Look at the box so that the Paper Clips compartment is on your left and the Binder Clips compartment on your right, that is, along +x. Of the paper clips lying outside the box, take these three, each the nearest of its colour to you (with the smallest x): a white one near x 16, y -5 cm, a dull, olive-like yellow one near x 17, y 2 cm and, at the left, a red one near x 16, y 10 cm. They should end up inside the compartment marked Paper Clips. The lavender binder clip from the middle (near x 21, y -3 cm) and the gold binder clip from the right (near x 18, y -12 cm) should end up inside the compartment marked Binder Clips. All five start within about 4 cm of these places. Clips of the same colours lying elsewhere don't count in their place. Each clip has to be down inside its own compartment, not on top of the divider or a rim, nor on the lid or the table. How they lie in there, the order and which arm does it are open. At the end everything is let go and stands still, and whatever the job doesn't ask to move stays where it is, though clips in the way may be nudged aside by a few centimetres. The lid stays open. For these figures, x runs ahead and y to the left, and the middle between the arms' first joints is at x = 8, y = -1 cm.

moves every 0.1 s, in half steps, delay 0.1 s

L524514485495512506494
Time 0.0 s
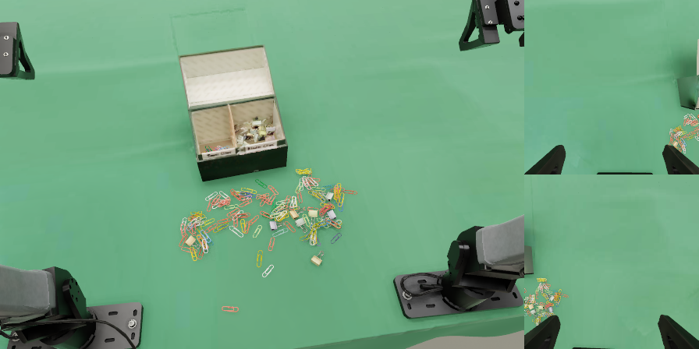C556 R586584366493590544599502511092 L411583348496590544600500508092

L545526471491522511494
L546524469493522511500
L549516461496526516493
L547518455496528518493
L547520459494528517500
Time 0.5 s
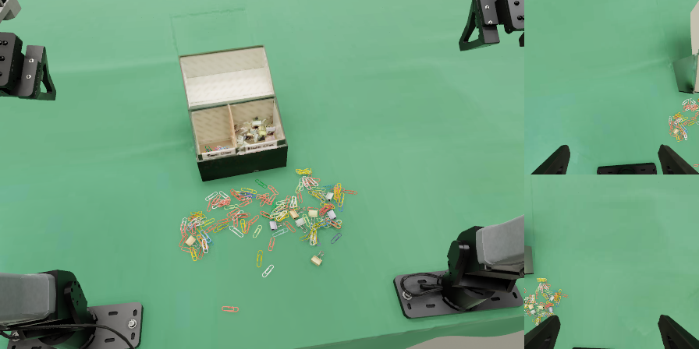C556 R586584366493590544599502511092 L421590343498592539600505493080

L547524457494530517493
L547528455492530517493
L543526456492528515500
L543524454492526515493
L546528451490528517493
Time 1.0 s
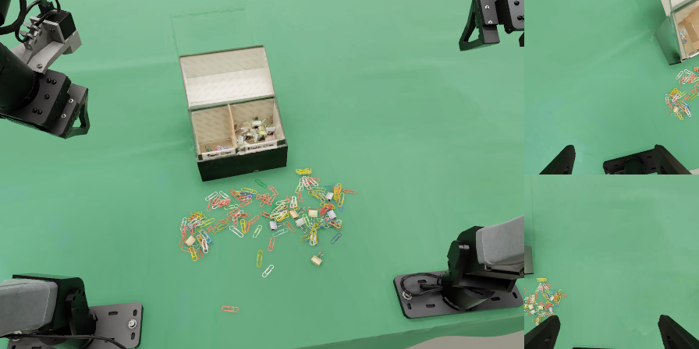C556 R586584366493590544599502511092 L433595337499594535595512470071

L540528452490522515500
L540530448490522515493
L540530446490522515493
L534528449491520513500
L534528449489520513492
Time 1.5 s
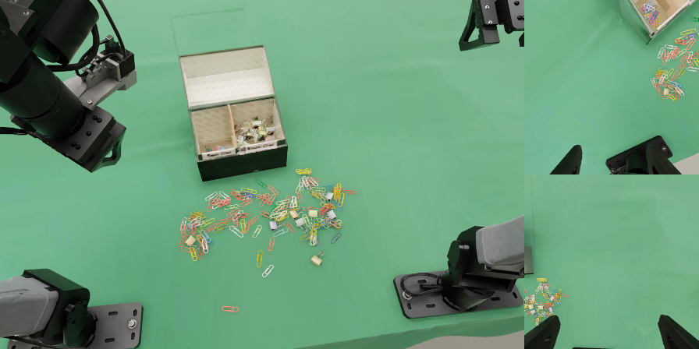C556 R586584366493590544599502511092 L445601329500596529584516449061

L536532450489520513493
L534530451491520513500
L533534453489520513493
L535538454488522515493
L533536459488520515500
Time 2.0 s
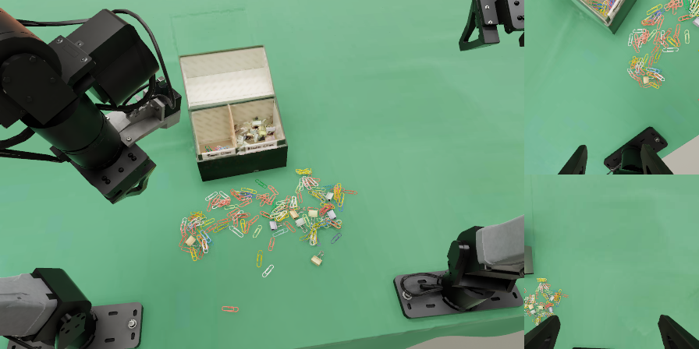C556 R586584366493590544599502511092 L457608320500597523570516431048

L537538460491522513485
L541538460491524511485
L538534464493524509492
L544538465493524507500
L550542463491526505500
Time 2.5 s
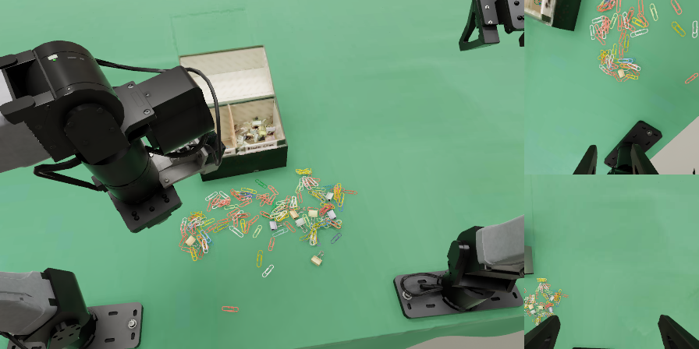C556 R586584366493590544599502511092 L465615312497599517553516417033

L546540465492524503500
L551544461490526503500
L553548458488530503500
L547544459488530503500
L547548455486532502500
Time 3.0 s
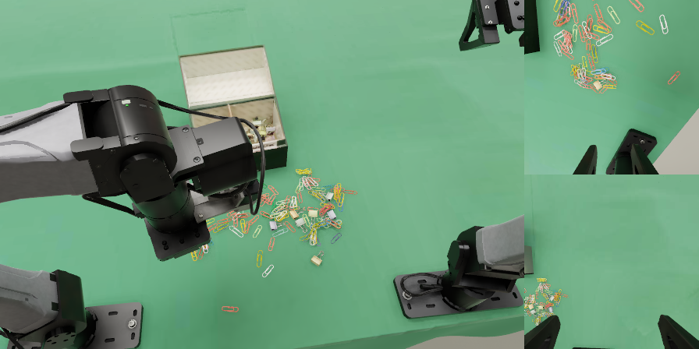C556 R586584366493590544599502511092 L474623306496599514538515409033

L547552453486536500500
L543548454486534500500
L539554454486536500500
L537554456486536500500
L533554455486536500500
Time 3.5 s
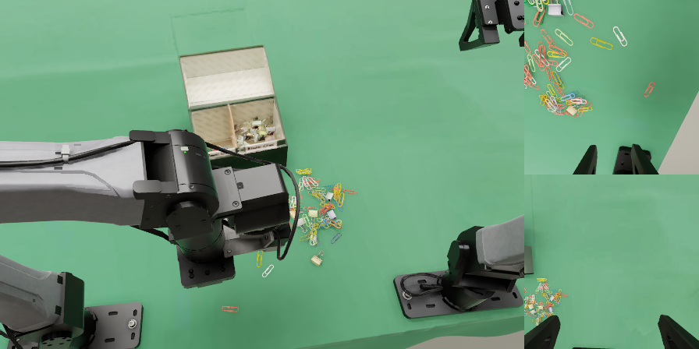C556 R586584366493590544599502511092 L483634298497600509517509402033

L524538466488526501500
L517532470488522499500
L511530473490522499500
L505532470490522501500
L503530472490520503500
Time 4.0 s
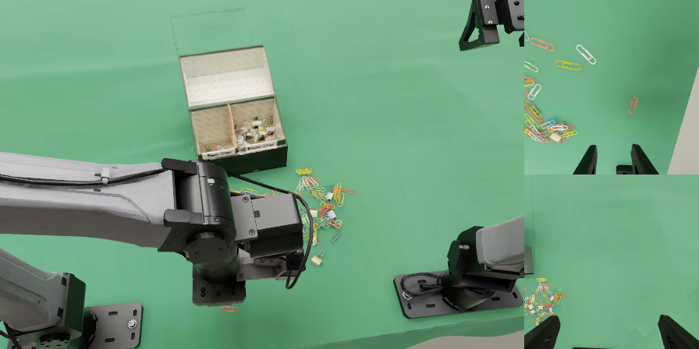C556 R586584366493590544599502511092 L487641294499600505504505400033

L505526474492518501500
L503522476492516501500
L502522478492514503500
L500522478492514503500
L498522478492514503500
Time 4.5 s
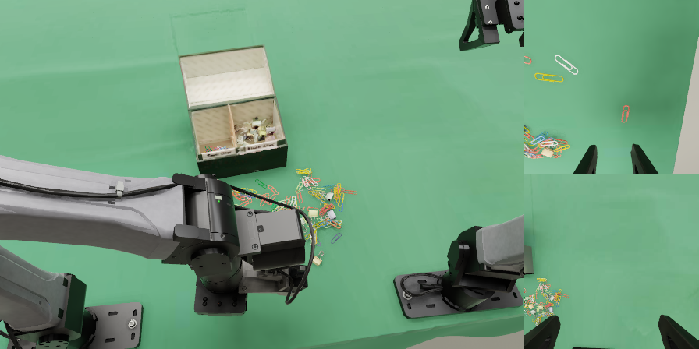C556 R586584366493590544599502511092 L488644292499600503498503400033

L496516479492512503500
L496510483492510503500
L496508485493508505500
L493508487493506505500
L491506487493506505500
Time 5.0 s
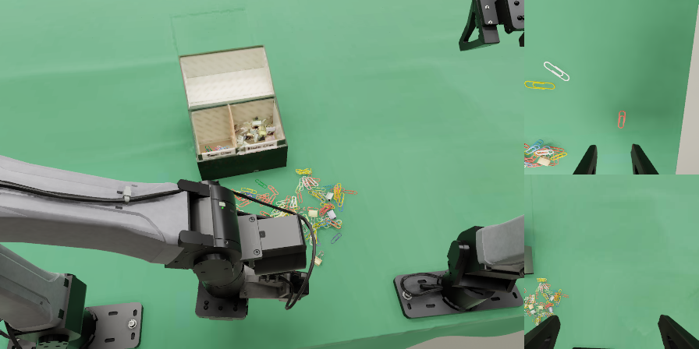C556 R586584366493590544599502511092 L488646291500600502495502400033

L493504487494506503500
L493504489496504504500
L495504491
L494504495
L494502497
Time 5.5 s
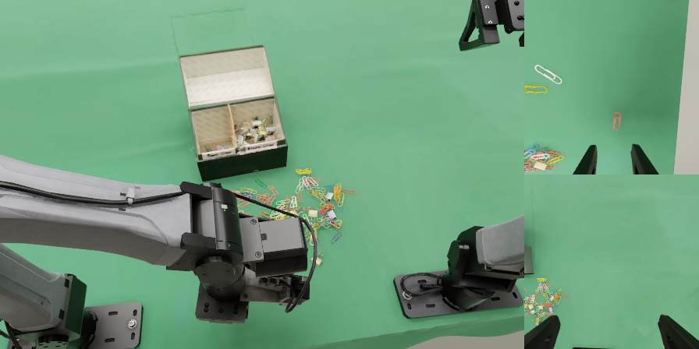C556 R586584366493590544599502511092 L489646290499600500493500400033

L496500500
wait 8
L506516499500502500500
L517530496500504498500
L516540498
L520538500501504492500
L522528502501502490500
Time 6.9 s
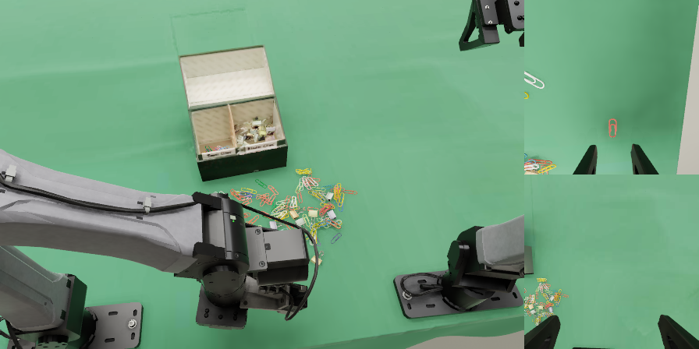C556 R586584366493590544599502511092 L487652289496600500491499400033

L524520503501502488500
L524516503501502490500
L522514502501502490500
L518514502501502492500
L516514502501502492500
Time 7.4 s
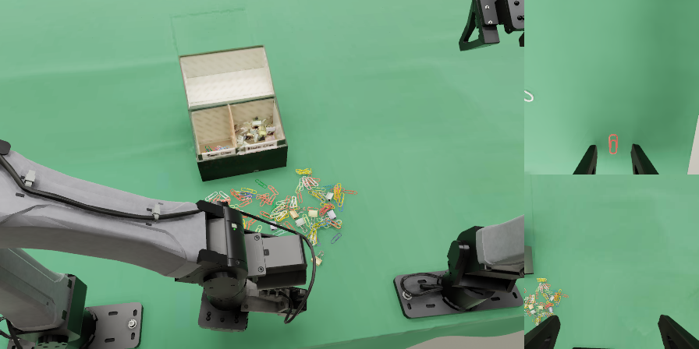C556 R586584366493590544599502511092 L488655289498600500491500400033

L514512502501502494500
L514510502501502494500
L510510501501502494500
L510510501
L508510501500502496495
L508508501500502496495
L510508503501502494492
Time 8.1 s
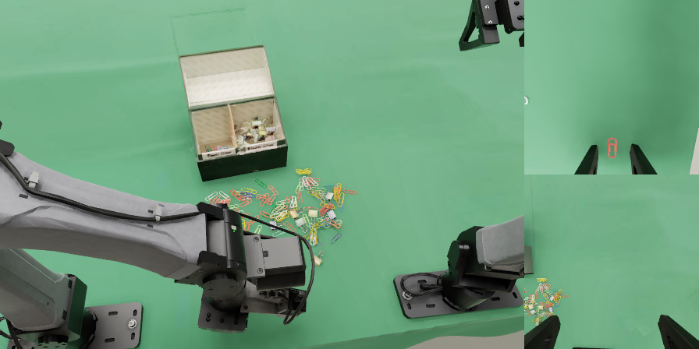C556 R586584366493590544599502511092 L488655289498600499491499400030

L509508505503502494492
L508508505502502496492
L508508505502500496492
L508508505502500496492
L505508507502500496492
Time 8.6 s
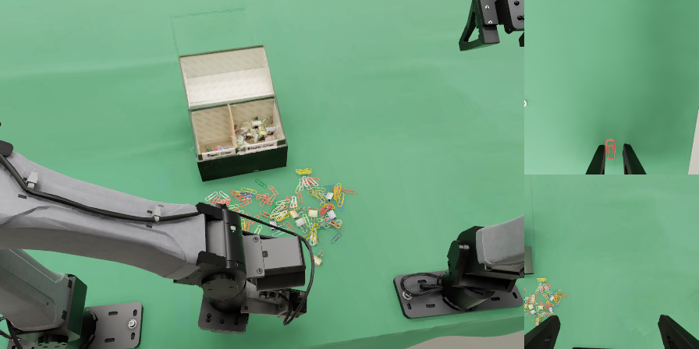C556 R586584366493590544599502511092 L488655288499600498490498400015

L505508507504500496493
L505508509504500498495
L505508509504500498495
L505508509504500498495
L505508509504500498495
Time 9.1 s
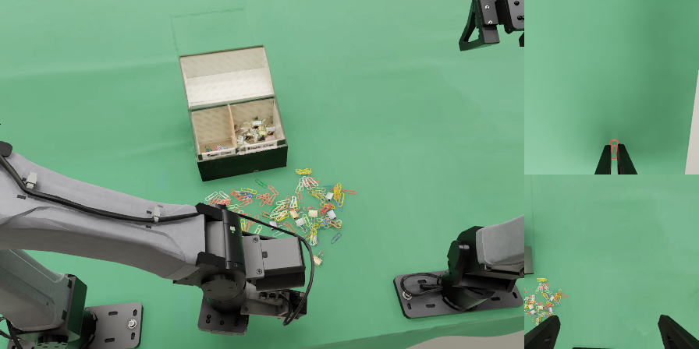C556 R586584366493590544599502511092 L488655288499600497490497401007

L505508509504500498495
L505490509504500498506
L505474509
L507450509
L509428509504500496500
L511430509505500494500
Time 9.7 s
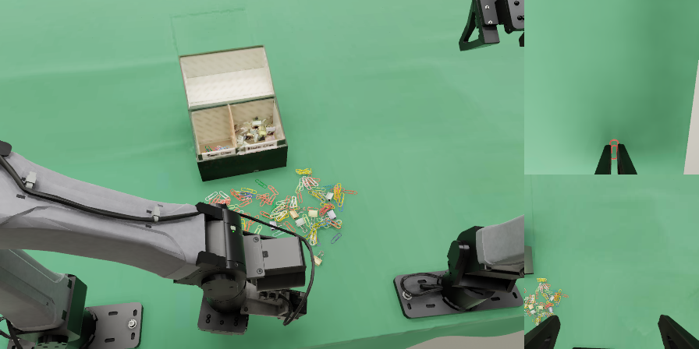C556 R586584366493590544599502511092 L489653288498600497490497401007

L505444509505500494500
L497462510
L497470508
L501472508
L505472509
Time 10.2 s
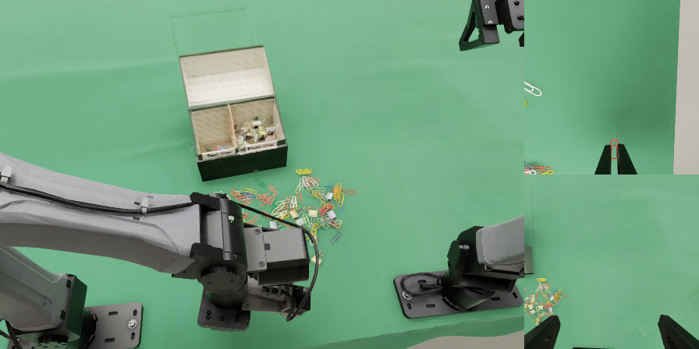C556 R586584366493590544599502511092 L489649288499600497490497401007

L507474509504500496500
L505482509
L501492506
hold
hold
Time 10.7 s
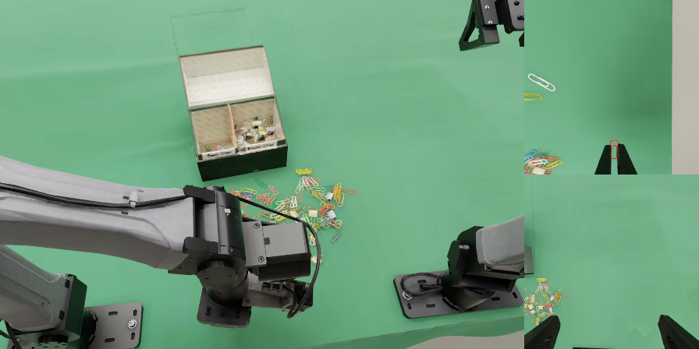C556 R586584366493590544599502511092 L490646289500600499489499401007

hold
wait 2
L499476524502496500500
L497450548506492501500
L491432581510486501500
L481426599512486503500
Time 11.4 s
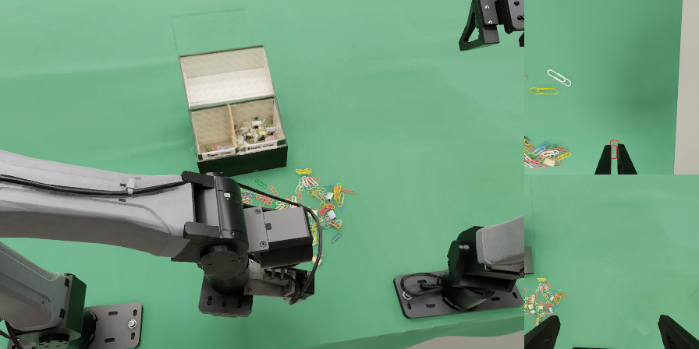C556 R586584366493590544599502511092 L491640295502600502494502400007

L471446599511488507500
L468464591509492511500
L469478581507496511500
L475486580507496511500
L481494582507496511500
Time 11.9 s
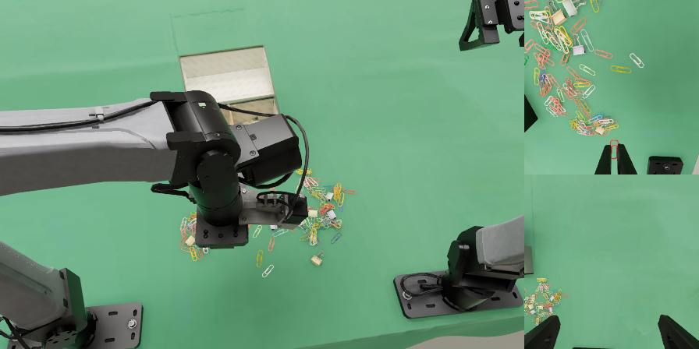C556 R586584366493590544599502511092 L488629315502600509504509401007

L483502585505494511500
L482504587505494511500
L484502587505494509500
L486500587507494509500
L486502587507494507500
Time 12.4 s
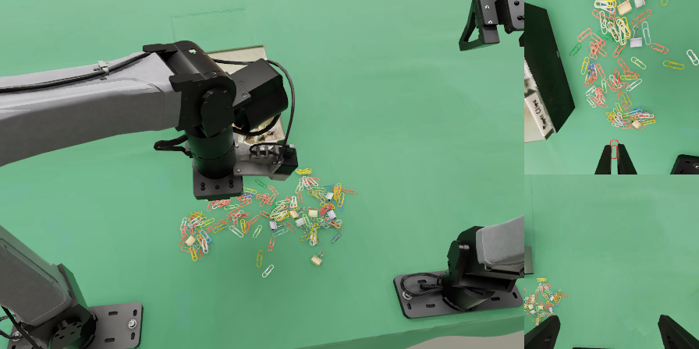C556 R586584366493590544599502511092 L485626333499599515511515402007

L486504589505494507500
L486506589505494507500
L486510591505492507500
L486514591505492507500
L486518591505492507500
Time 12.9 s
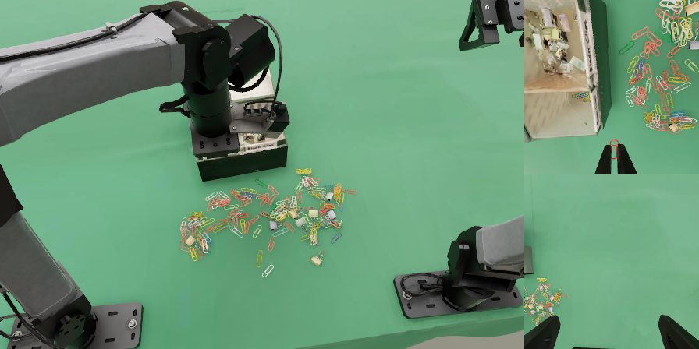C556 R586584366493590544599502511092 L482624350497598520517520404007

L486536589506492505500
L489554583506494505500
L495552562504496502500
L504560551
L510562541506500499500
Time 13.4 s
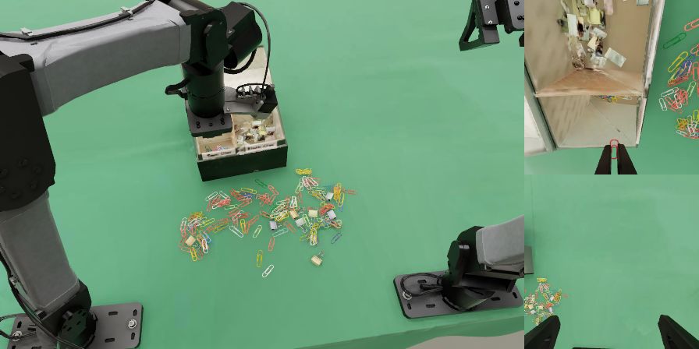C556 R586584366493590544599502511092 L478628361492598521521522405007

L508570535
L503578528
L501572524
L503562525
L502556522
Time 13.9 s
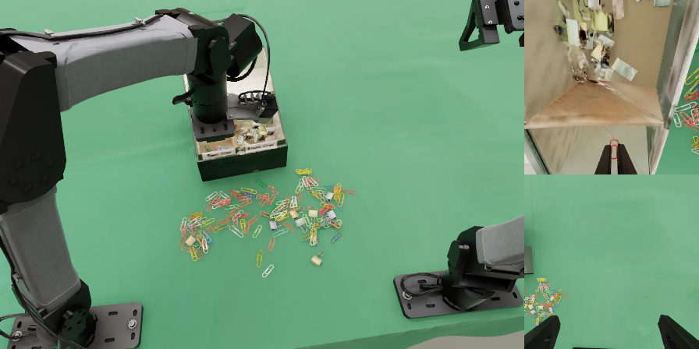C556 R586584366493590544599502511092 L478635365493597522520523405007

L500556520
L498556516
L498556516
L498556514
L499552512
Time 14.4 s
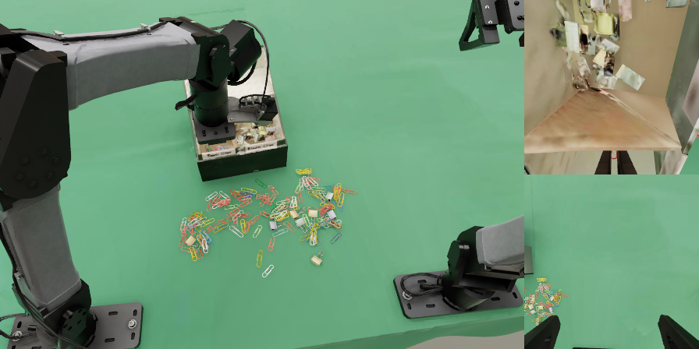C556 R586584366493590544599502511092 L479639366494597523520524405007

L499546510498498500514
L499540510498498500509
L499538508498498500505
L499538508
L499538506
